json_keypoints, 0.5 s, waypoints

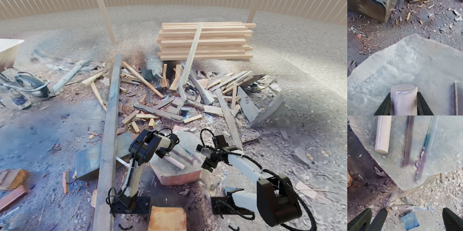R 228 -161 346, 20 36 -91, 87 -49 0, 93. L 346 150 215, 26 41 -88, 82 -57 -2, 30. Camera -107 22 1157, 66 2 -75, 1 -100 -2
{"right": {"points": [204.0, -204.2, 454.9, 179.1, -133.2, 345.6, 277.9, -188.5, 345.8]}, "left": {"points": [314.6, 101.5, 320.2, 366.3, 136.0, 214.5, 325.0, 164.8, 215.7]}}

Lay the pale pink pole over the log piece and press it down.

{"right": {"points": [204.5, -200.2, 454.8, 179.3, -129.1, 345.5, 278.6, -184.7, 345.7]}, "left": {"points": [312.6, 120.7, 359.9, 349.7, 165.4, 254.4, 333.1, 176.5, 255.1]}}
